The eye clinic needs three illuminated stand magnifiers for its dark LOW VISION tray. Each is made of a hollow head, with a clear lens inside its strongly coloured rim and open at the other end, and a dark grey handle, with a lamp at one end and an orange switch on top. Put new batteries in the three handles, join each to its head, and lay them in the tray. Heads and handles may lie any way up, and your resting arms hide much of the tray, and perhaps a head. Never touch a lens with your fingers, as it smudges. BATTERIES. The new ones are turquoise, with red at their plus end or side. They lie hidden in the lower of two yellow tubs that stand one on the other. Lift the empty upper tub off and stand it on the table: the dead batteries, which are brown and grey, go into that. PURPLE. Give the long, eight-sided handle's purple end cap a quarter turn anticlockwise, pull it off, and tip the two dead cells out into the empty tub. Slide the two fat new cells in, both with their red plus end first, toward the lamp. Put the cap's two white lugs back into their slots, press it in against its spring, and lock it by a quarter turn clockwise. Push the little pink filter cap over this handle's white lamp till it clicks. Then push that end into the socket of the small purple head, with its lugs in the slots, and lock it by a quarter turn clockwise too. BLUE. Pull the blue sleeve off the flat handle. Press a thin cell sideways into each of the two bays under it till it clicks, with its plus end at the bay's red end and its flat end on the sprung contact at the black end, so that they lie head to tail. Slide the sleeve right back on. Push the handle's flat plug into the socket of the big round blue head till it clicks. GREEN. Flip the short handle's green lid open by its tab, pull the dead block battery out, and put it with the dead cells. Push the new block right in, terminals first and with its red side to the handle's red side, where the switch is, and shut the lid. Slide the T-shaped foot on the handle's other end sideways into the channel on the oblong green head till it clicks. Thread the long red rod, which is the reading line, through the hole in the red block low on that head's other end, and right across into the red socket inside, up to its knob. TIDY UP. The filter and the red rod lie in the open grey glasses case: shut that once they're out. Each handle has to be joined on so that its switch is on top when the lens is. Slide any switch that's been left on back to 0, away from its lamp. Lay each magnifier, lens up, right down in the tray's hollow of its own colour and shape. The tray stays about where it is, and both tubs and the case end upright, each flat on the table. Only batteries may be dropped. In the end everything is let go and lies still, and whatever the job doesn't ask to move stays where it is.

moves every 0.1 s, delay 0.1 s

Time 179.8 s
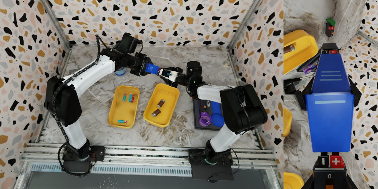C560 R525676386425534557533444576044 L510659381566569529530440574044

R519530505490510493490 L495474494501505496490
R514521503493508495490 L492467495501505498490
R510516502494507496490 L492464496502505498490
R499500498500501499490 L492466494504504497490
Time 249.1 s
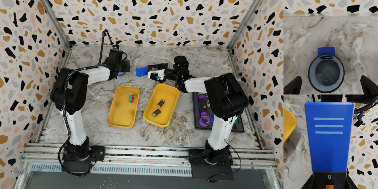C560 R506675390413525542508423564044 L465690415501564576600499500093

L490503502500496501500
L490501503501496501500
L490501503501496501500
L490501503501496501500
L490501503501497501500
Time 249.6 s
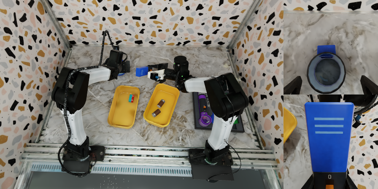C560 R506675390413525542508423564044 L464691415500565576600499501093

L492500502501497501500
L494499502
L498499501
hold
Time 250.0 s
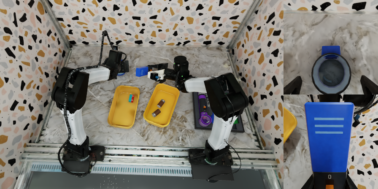C560 R506675390413525542508423564044 L462691416497565576600500503093

hold
hold
hold
hold
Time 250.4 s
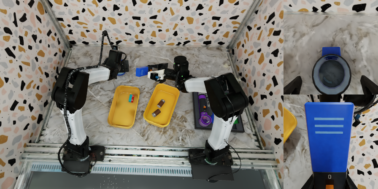C560 R506675390413525542508423564044 L462691416497564577600500504093

L501504503501501499500
L502507506502501498500
L502518509503501498500
L502527511
L501532509500501499500
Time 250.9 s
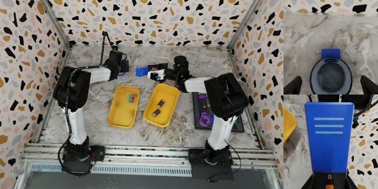C560 R506675390413525542508423564044 L462694418497563578600499504093

L500534506
L500523503499502500500
L501513501499502499500
L502505500
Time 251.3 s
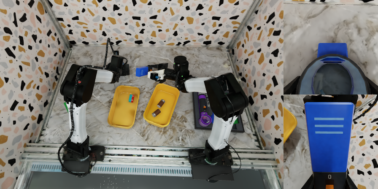C560 R506675390413525542508423564044 L462704420496564577600500505093

L503502499
L503502499
L503503498
L503503498
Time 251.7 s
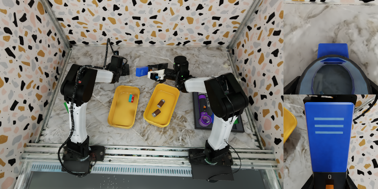C560 R506675390413525542508423564044 L461704420496564577600499505093

L503503498
L502503498
L501503498
L500502498
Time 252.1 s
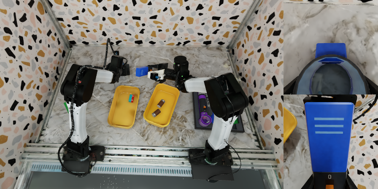C560 R506675390413525542508423564044 L462705420498564577600498504093

L499502498
L499502499
L499502499
hold
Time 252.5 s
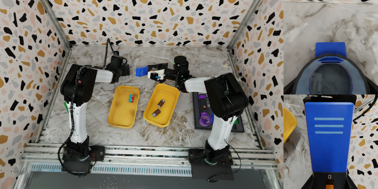C560 R506675390413525542508423564044 L462705420499564577600498503093

hold
R502498500491502503490 L500501499500500501469
R503496499481504507490 L500501499500500501469
R503486499469506513490 L500501499500500501483
R502477499461508517490 L499501499500500501487
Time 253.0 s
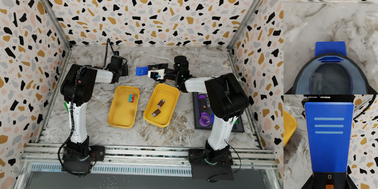C560 R506674390413526542512429570044 L462705420499564577600498503076

R502474500457509521490 L501500498499500500487
R502477499455509523490 L502499496498500500487
R503486499453508523490 L507491490497501495490
R503494499452508523490 L513483484495502490490
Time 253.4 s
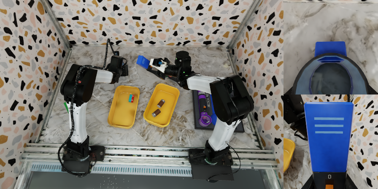C560 R506666390412522541531461587044 L462705420499564577600498503076

R503495499452508522490 L522469469494504477490
R502494499452508523490 L530456457492506465490
R502492499453508523490 L536443448493507455490
R503491500454509523490 L541431448496508449490
